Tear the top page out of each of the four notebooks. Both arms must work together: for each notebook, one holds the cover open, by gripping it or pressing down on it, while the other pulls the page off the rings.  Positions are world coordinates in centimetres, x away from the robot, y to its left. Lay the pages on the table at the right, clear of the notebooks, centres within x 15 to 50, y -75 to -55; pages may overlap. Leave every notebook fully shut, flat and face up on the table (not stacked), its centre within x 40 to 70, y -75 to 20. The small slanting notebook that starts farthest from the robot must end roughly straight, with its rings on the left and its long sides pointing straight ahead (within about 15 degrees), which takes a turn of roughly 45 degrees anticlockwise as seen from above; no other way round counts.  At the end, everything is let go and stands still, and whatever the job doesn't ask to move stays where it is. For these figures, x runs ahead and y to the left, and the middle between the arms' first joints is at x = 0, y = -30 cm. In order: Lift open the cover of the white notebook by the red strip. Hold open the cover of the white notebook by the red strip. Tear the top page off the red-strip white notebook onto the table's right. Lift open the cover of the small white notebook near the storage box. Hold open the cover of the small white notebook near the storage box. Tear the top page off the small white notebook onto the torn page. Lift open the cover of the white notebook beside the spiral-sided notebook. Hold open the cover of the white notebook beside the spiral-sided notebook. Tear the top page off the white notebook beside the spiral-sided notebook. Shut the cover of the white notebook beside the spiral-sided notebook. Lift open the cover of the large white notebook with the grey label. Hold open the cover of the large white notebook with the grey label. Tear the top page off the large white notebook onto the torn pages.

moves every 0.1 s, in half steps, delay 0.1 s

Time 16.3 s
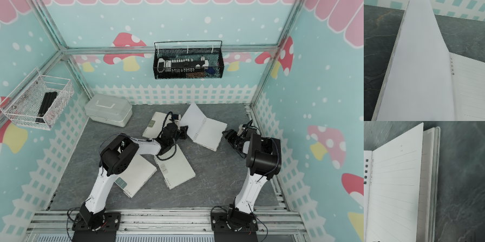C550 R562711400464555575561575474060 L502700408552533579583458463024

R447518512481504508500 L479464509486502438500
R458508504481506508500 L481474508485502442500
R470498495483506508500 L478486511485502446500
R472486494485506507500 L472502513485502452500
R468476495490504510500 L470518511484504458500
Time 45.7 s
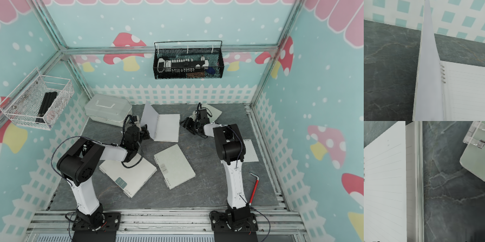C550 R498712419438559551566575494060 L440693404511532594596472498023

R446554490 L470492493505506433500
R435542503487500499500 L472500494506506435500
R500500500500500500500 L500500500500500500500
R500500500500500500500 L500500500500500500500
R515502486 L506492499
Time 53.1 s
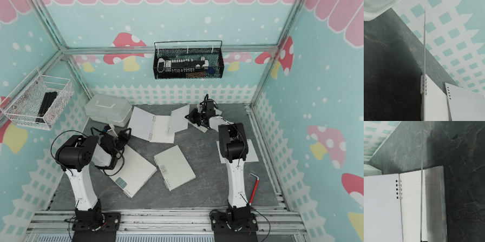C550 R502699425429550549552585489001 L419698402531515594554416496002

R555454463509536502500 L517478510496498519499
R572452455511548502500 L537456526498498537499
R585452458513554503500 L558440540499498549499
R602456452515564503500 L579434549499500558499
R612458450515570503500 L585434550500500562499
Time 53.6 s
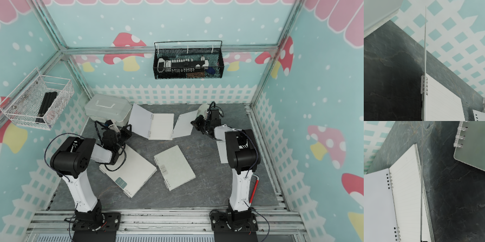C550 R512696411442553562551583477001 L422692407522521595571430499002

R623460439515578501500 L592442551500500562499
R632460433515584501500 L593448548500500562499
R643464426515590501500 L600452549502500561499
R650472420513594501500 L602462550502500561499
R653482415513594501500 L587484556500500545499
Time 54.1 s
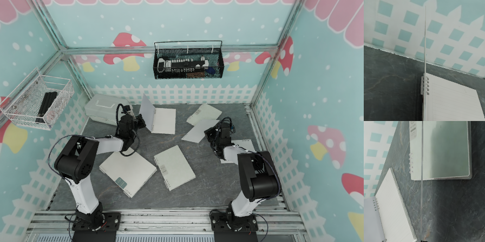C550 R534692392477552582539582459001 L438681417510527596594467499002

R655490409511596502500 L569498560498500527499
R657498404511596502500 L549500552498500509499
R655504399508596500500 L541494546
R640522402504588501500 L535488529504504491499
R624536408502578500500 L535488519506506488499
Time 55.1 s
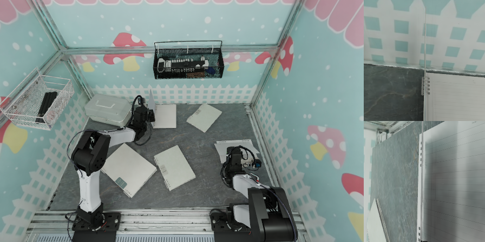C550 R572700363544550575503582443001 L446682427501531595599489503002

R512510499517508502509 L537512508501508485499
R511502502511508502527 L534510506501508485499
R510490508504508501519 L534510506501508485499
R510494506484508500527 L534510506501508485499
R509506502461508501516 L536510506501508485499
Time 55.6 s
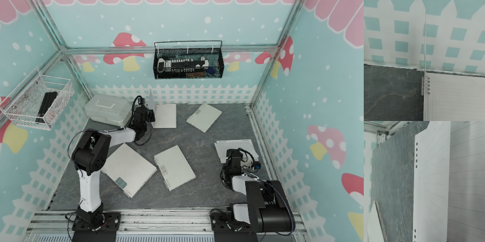C550 R573702363545549575502583445033 L446682428500531595599489503002

R510526479457508500509 L534510506501508485499
R510550453455508500500 L534510506501508485499
R510564426463508500500 L534508506499508486499
R509552422473506500500 L534508506499508486499
R509524424485506499500 L534508506499508486499
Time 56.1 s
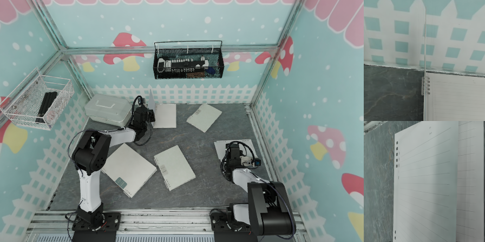C550 R573704360545562564502571430045 L446683428500531595599489503002

R508504428492506500500 L534508505499508486499
R507500451494506499500 L536510504499510486499
R507510468492506500500 L530508503499508486499
R507524476487506499500 L530508503499508488499
R508524482490506500500 L530508503499508488499
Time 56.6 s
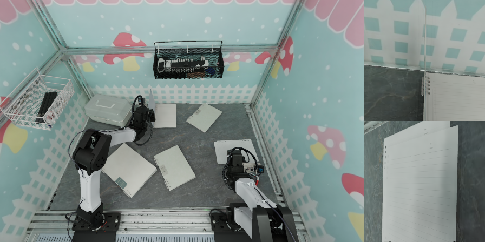C550 R573703352545563563502570428045 L446683428500531595599489503002

R507516486494506499500 L530508503499508488499
R507514488496506499500 L529508502499508488499
R507514488496506499500 L529508502499508488499
R507514488496506499500 L527508500499508488499
R506514488496506499500 L527508500500510490499
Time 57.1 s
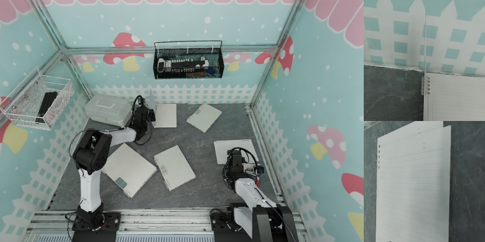C550 R573704351545564562502569427045 L446683429500530595599488504002

R507514488496506499500 L527508500500510490499
R507514488496506499500 L527506500500508490499
R508514490496508499500 L527506500500508490499
R508514490496506499500 L524506499498508490499
R508512490498506499500 L526506498498508490499
R508510490498506499500 L526506498498508492499
R506510490498506499500 L526506498498508492499
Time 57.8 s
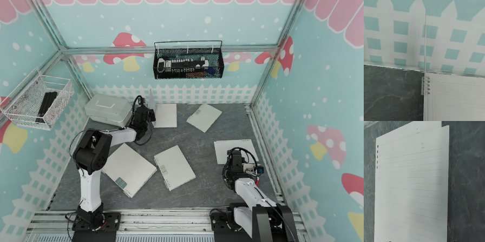C550 R573704351545565561502568427045 L446683429500530595599487504002

R508510490498506500500 L526506498498510492499
R508510490498506500500 L527506500498510492499
R508510490498506499500 L527506500498510492499
R506510490498506499500 L526506498498508492499
R506510490498506499500 L524506499498508492499
R508510490498506499500 L524506499498508492499
R510510490498508500500 L527506500498510492499
R508510490498508499500 L526506498498510492499
R506510490498506499500 L526506498498508492499
R508510490498506499500 L524506499498508492529
R508510490498506499500 L524506499498508492529
R508510490498506499500 L527504500500510492521
R508510490498506499500 L527502500500510492500
R508510490498506499500 L527502500500508492500
R508510490498506499500 L525500500500508492500
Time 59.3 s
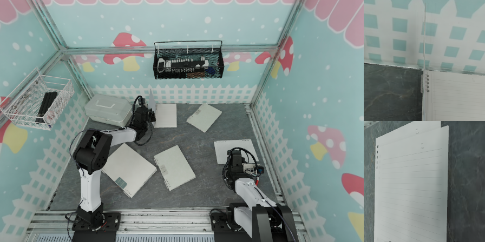C550 R573704351545565561502568427045 L446684429501531595599487503030

R508510490498506499500 L525500500500508492500
R508510490498506499500 L517500502502508491530
R506510492 L507502504502508491530
R493498496493492497460 L518496508503504487532
R479488497487478495460 L535490508506502482516
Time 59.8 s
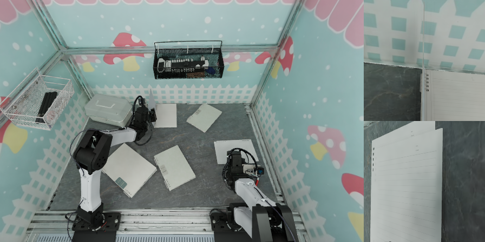C550 R574705350546565560501567426035 L447684428502532595599487503063

R449474501475454489476 L570486509506502474509
R420464510466432487500 L598480508507500468500
R389464517459418483500 L624484504506502462500
R376474512454412480500 L629494499503504460500
R363486501452410478500 L615510498501502461500
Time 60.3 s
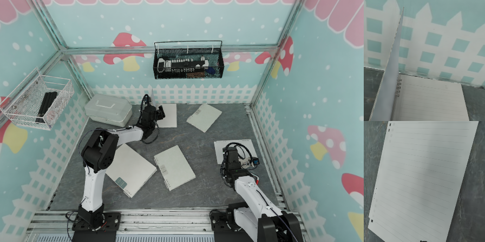C550 R562699352533570563529556422000 L460682431505528596597475502075

R359494495453410476500 L603520501499500461500
R350496489455410475500 L580490500497498470500
R345498485459412475500 L564454500497498480500
R341500479462412476500 L513434460492504494511
R340502473466414477500 L474434422489510505511
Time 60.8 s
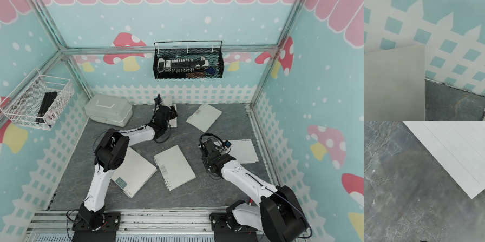C550 R532697353510583555577529443000 L476681431509527596592461502077

R341506469468416477500 L438444381479516517506
R340508465470416476500 L430422366482520519500
R341512459470418478500 L432410364482524519500
R344514454470418478500 L431422362480526521500
R347518449472418478500 L429444360475528526500
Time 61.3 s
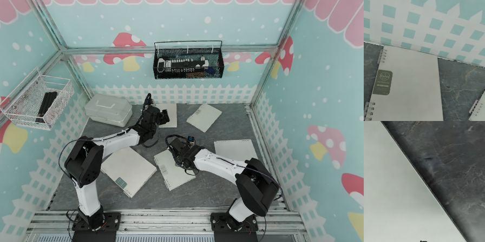C550 R498698349497591542599508488000 L464669409511539591596473500085

R348522445472418478500 L424464357470528530500
R354528447472422478500 L421472354466528532500
R364530451474424477500 L420476348466528532500
R416550464479446482500 L419480344464526533500
R463568474483464488500 L417484343463526533500
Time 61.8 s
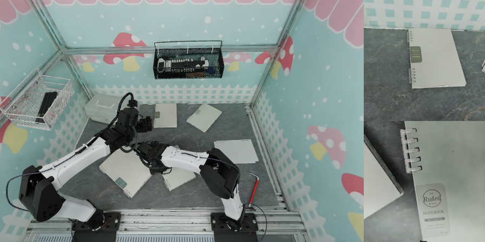C550 R466703343492596528594498535000 L447656384514552584599489491085

R499568480486480491500 L426492355464524531500
R501560487489488496500 L433494368466524528500
R496548493492494500500 L449490395474520520500
R493538496494496501500 L459490413479516515500
R493532496495496503500 L478496441485512507500
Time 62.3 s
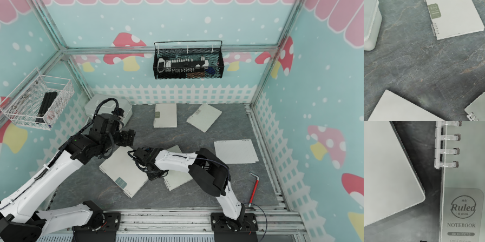C550 R465712340495597523589494545000 L433651361510567573598506481085

R495530495494496501500 L493498463490510502500
R496530493494498501500 L501496479493506497500
R496528493494498501500 L505492487496506493500
R500530492494498499500 L506488490500504492500
R502532489492498500500 L508488492500504492500
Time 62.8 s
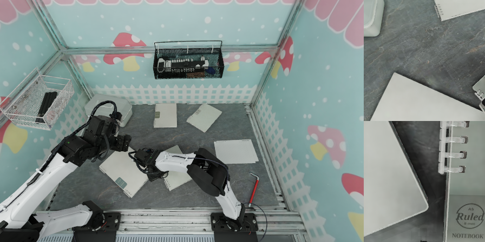C550 R465715340493597524589495545000 L430652356509572569597510477085

R502532489492498500500 L508488492500504492500
R504532489494498499500 L508488492502504491500
R502526489494498499500 L509488494502504491500
R500522490494498499500 L509486494502504491500
R498518492494498499500 L509488494502504489500
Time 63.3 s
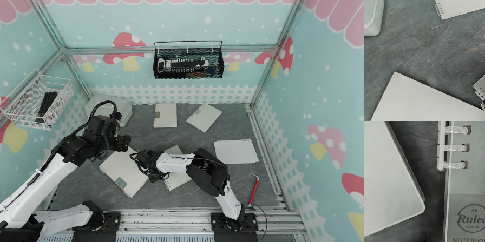C550 R466717339494597524589495545000 L430652356509573568597510477085

R498518492494498499500 L511488493502504489500
R498518492494498499500 L509488494502502489500
R500518492494498499500 L511486493502502491500
R500518490494498499500 L509486494502502491500
R500518490491498498500 L509486494502502491500
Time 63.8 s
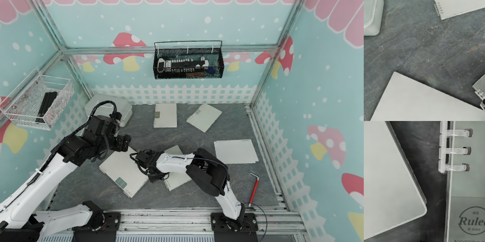C550 R465717340493597524589495545000 L430652356509573568597510477085

R500516492492498500500 L509486494502502491500
R498514492494498499500 L509486494502502491500
R498514492494498499500 L509486494502502491500
R498514492494498499500 L509486494502502491500
R498514492494498499500 L509486494502502491500
R498514492494498499500 L509486494502502491500
R498514492494498499500 L507488494502502491500
R498514492494498499500 L507490494502502491500
R498514492494498499500 L507490494502502491500
R498514492494498499500 L509490494502502491500
R498514492494498499500 L509490494502502491500
R498514492494498499500 L509490494502502491500
R498514492494498499500 L507490494502502491500
R498514492494498499500 L507490494502502491500
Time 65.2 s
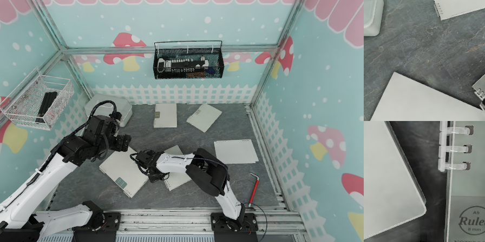C550 R465718340493597524589495545000 L430652356509573568597510477085

R498514492494498499500 L507490494502502491500
R498514492494498499500 L507492494501502494500
R498514492494498499500 L505492497501502494500
R498514492494498499500 L505492497501502494500
R511510504494498499500 L505492497501500494500
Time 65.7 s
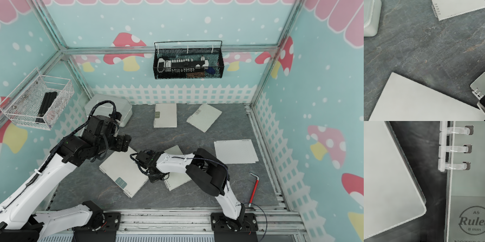C550 R465718340493597524589495545000 L431652356511573568597509476085

R524508515494498499500 L505492497
R538508522494498499500 L503490497
R554508529 L503492497
R564508528 L503492497
R567508525497498495500 L503494497
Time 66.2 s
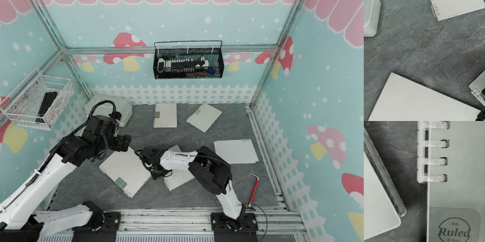C550 R468718343490597522589499546000 L431651356511572568597508476085

R555498516498498492500 L503494497
R543486509498498490500 L503494497
R529468500498498490500 L503494497
R521448495498498492500 L503494497
R537422508497500505540 L503494497
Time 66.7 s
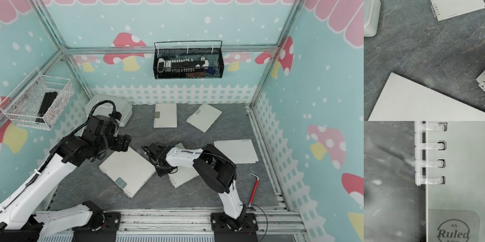C550 R474718346491597521589498546000 L431651356511572568597508476085

R549400524497502521540 L503494497
R577408540492506545540 L503494497
R594434542486506563521 L503494497
R592462536482502574514 L503494497
R571466539484498582500 L501496498
